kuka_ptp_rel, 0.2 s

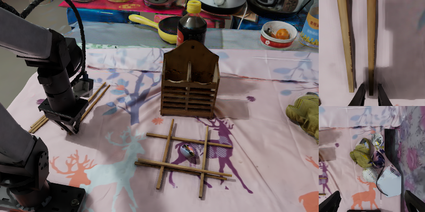R joints -12 78 98 -84 -6 -12, 278 -354 297, 43 0 -90, 1 -100 0, 93. L joints 2 79 36 -46 0 11, 192 314 13, 1 -1 -100, -16 -99 0, 21. Camera -238 1 554, 71 14 -69, 19 -98 0

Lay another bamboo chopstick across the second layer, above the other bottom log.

L: PTP_REL {A1 -0.06, A2 0.04, A3 0.01, A4 -0.02, A5 -0.02, A6 0.06}
L: GRIP(8.0)
